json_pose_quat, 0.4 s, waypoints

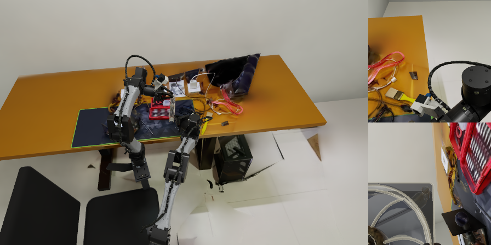R 274 387 138, -32 94 -14, -13 -19 -97, 5. L 250 369 338, 91 -27 -30, -29 -96 -2, 20. Camera 24 -494 1152, 21 62 -76, 94 -33 0
{"right": {"position": [0.274, 0.387, 0.138], "rotation": [0.634, -0.754, -0.052, 0.166], "gripper": 0.005}, "left": {"position": [0.250, 0.369, 0.338], "rotation": [0.080, 0.796, -0.123, 0.587], "gripper": 0.020}}

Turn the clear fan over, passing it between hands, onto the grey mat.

{"right": {"position": [0.276, 0.404, 0.125], "rotation": [0.613, -0.776, -0.148, -0.005], "gripper": 0.000}, "left": {"position": [0.262, 0.385, 0.286], "rotation": [0.082, 0.898, 0.004, 0.432], "gripper": 0.032}}
